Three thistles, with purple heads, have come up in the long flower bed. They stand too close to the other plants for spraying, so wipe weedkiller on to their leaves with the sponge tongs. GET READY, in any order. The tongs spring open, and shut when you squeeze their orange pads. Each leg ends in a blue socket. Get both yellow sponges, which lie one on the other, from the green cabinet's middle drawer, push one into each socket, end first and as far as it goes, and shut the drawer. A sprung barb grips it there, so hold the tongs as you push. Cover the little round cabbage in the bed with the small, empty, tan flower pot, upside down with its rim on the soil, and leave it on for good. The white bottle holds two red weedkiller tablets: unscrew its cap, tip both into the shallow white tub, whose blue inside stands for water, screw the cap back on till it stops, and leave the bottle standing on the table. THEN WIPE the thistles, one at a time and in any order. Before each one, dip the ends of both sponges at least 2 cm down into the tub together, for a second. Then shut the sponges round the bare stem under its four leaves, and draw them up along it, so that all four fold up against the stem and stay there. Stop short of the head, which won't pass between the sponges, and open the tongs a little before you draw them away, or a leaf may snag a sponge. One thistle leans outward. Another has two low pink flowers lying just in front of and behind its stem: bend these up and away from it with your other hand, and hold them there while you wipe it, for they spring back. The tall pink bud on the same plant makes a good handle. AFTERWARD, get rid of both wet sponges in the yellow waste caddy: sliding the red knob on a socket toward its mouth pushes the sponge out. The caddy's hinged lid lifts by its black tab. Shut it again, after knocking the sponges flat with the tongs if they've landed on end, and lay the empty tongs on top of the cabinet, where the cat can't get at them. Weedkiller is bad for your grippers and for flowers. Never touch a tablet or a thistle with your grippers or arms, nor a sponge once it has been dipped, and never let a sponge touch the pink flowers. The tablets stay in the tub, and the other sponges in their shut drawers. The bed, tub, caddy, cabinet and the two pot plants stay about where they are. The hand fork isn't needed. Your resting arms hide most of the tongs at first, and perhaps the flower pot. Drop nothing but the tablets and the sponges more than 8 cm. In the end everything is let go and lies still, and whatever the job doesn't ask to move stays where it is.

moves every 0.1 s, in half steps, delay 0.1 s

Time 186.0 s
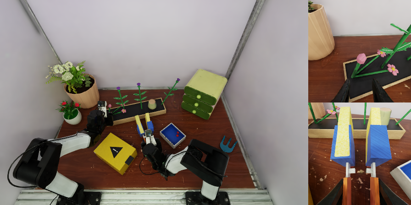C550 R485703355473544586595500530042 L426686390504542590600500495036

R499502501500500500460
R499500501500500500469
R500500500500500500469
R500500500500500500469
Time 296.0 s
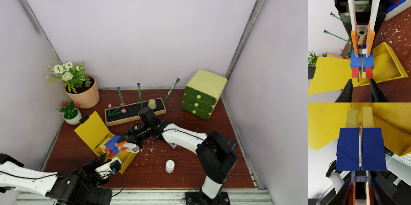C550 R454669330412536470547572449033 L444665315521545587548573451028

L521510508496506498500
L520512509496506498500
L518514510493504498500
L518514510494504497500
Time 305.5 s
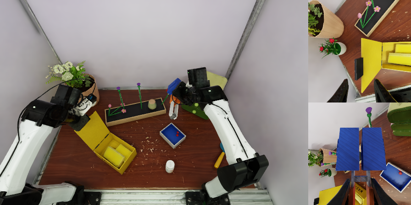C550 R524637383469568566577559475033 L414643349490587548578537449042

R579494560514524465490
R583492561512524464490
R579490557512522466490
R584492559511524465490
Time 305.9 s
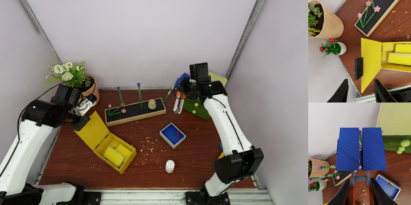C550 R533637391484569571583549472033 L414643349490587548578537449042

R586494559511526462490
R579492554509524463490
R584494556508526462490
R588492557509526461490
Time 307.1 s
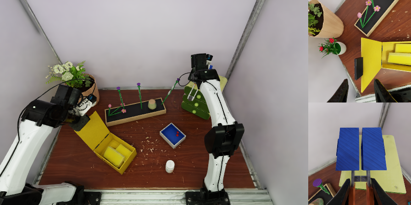C550 R562642416537562569586504450033 L414643349489587548578537449042

R561506533503516483490
R556502538507512487490
R543496528509510492490
R535498522507508493490
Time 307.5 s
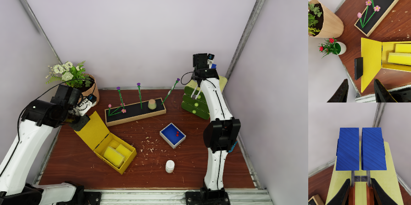C550 R568646421543561567585499447033 L414643349489587548578537449042

R529498522509508495490
R529500525507508496490
R528504523507508496490
R528502520507508496490
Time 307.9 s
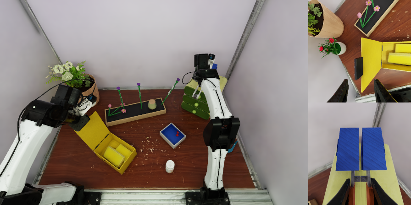C550 R570647423543560567585498447033 L414643349489587548578537449042

R524498516507508496490
R521500513507506499490
R518506510506506497490
R517506509506506497490
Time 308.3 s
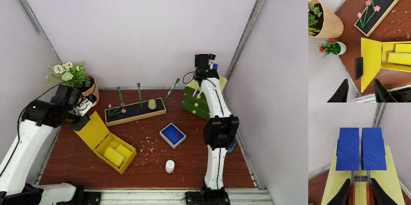C550 R571648424544560567584498447033 L414643349489587548578537449042

R517508506506506497490
R515508505504506499490
R516506502504506499490
R516504499501506499490
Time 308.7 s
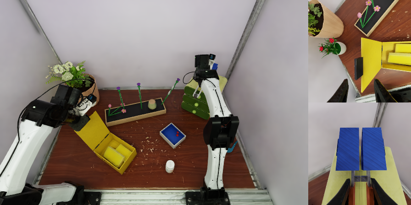C550 R571648426544559568584499446033 L414643349489587548578537449042

R516504499501506499490
R514504497500506497490
R513504496
R509502495
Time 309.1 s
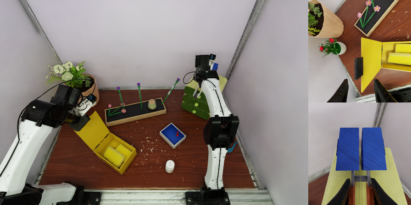C550 R572648426545557569584500446033 L414643349489587548578537449042

R507502493
R506502492
R506502492
R504502493
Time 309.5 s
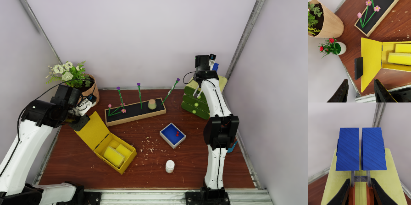C550 R573648426546557568583499445033 L414643349489587548578537449042

R504502493
R503502494
R503502494
R502502496
R500502494
R500502494
R502502496
R502502496
R502502496
R500502497
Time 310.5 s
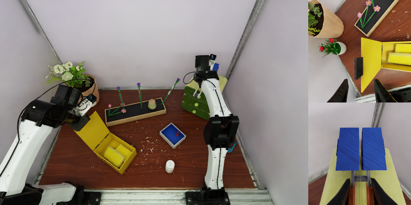C550 R573648426546557568583499445033 L414643349489587548578537449042

hold
hold
hold
L497522514
L492546530500498500500
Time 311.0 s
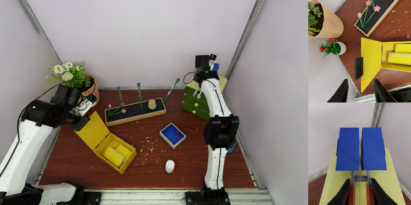C550 R573648426546557568583498445033 L414643349489587548578537449042

R500502500500500500507 L494552534
L499540534
R500502500500500500514 L531518515507502499500
R500502500500500500510 L555510494510502502500
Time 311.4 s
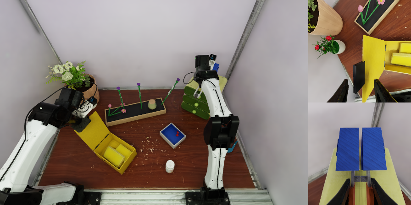C550 R573649425547558567583497444038 L412650352487588546578538451042

R498496504503500503519 L573504475511502506500
R493488510507498502512 L573498463514498509500
R493490510507496502521 L566502459515494510500
R488490511506496503514 L559508458515492513500
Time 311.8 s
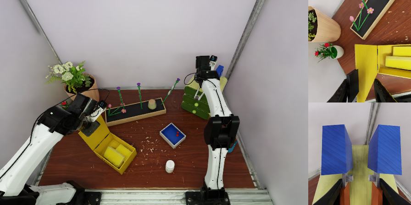C550 R575650424549559565582495443064 L426650347487584553573544448042

R488490511506496503521 L555510459519492515500
R488490511507496504514 L550510460525492515500
R491488511507496502507 L545506466532496519500
R496490510507498502500 L542502471538498525500
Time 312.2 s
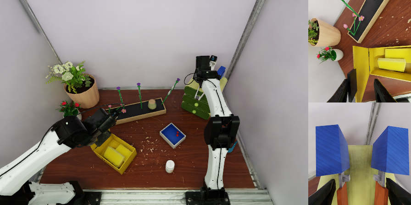C550 R574650425547559566583497444084 L437651338485577562568554450042

R489482494 L542514474542500526500
R484476477 L546528476542502526500
R482476473 L533530482533498521500
R475470463 L534534484534500518500
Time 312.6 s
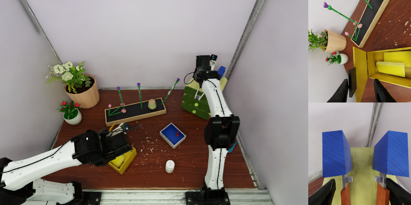C550 R573647425546557568583499444084 L447655332481563575557569456042

R473472454 L539538482535504516500
R478484457493502498500 L531534484531506515500
R476486451492504497500 L536542482527506513500
R476484446492504497500 L537548484527504511500
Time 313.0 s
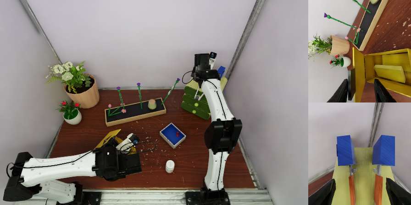C550 R569641420545556570584501445084 L452662329480553583551578463042

R479486449492504497500 L531544487524504510500
R476480443493504498500 L533554485520500512500
R477478439494506497500 L531558487515496510500
R483488447492506497500 L524550488512496510500
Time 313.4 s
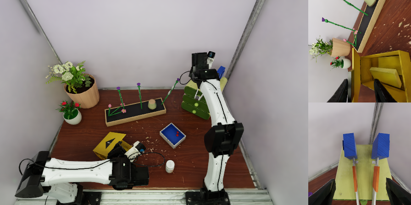C550 R564636415544556570584502446084 L457671326478546586547583468042

R490500460492506497500 L519560488508494512500
R501510475492506497500 L513564488507492510500
R507514482492506497500 L510558490504494510500
R505512485493506496500 L507556490503494509500
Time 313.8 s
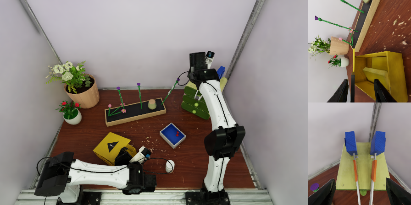C550 R562634411544556570584501446084 L460680325473543586544585471042

R505512485493506496500 L503548492501496504500
R506510486493504496500 L499550490500496506500
R503510489494504497500 L496554490500498508500
R500508492 L496552490498498510500
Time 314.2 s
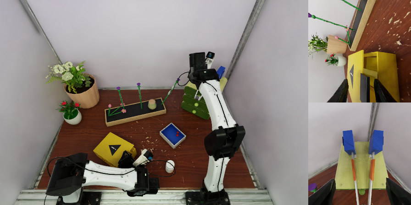C550 R563635410546557568583500444084 L462687325471542586545585473042

R500504494 L497546489500498508500
L499540490498498507500
L499534490500500508500
L501518477500500508500
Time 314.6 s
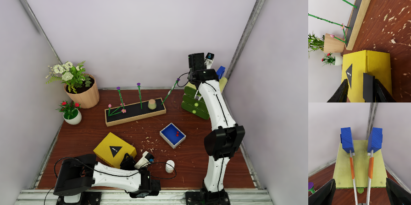C550 R563636410547558567582498443084 L463693324470543585546585473042

L501506466500500511500
L502498462500500511500
L498494472500500511500
L492492477500498511500
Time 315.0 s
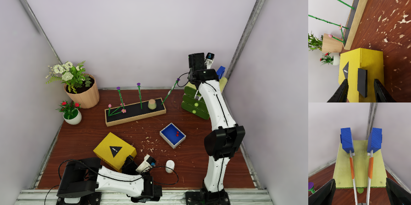C550 R563636409547557567582498443084 L465693320472543586547584473042

L489492480500498514500
L492490477500498514500
L495492477501500516500
L492494477501500516500
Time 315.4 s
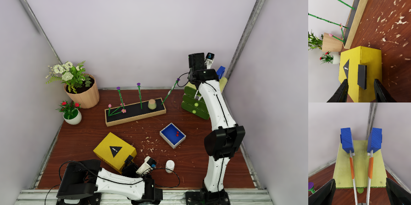C550 R563636409547557567582498443084 L466692317472544585548583473042

L492494477501500516500
L491494481501498516500
L490494487501498516500
L487496493501498516500
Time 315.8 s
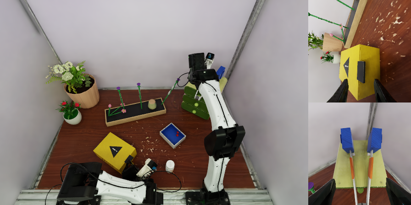C550 R563636409547557567582498443084 L467691315472544585548583473042

L487498495501500516500
L489498494501500516500
L489500494501500516500
L490500496500500514500
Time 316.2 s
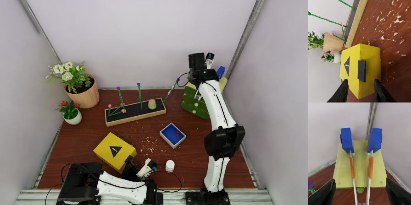C550 R563636409547557567582498443084 L466691315470543585546585473042

L493498496501500510500
L496496498
hold
hold
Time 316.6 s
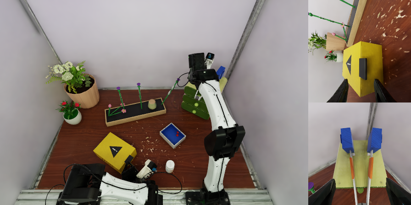C550 R563636409547557567582498443084 L465691314469542585543586473042

hold
hold
hold
hold
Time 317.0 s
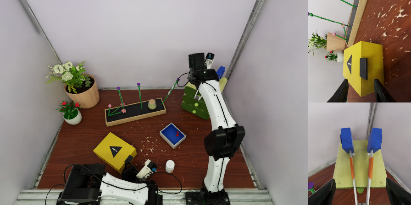C550 R563636409547557567582498443084 L465691314468541585542587474042

hold
hold
hold
hold
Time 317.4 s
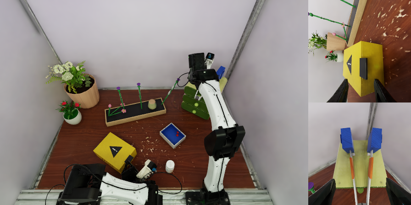C550 R563636409547557567582498443084 L465691314468541585542587474042

hold
hold
hold
hold
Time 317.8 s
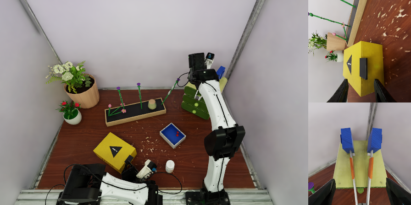C550 R563635410547557567582498443084 L465691314468541585542587474042

hold
hold
hold
hold
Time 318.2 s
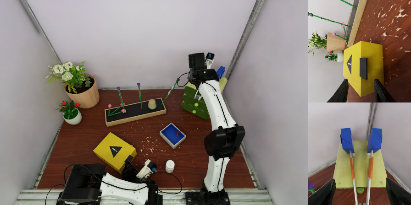C550 R563635410547557567582498443084 L465691314468541585542587474042

done
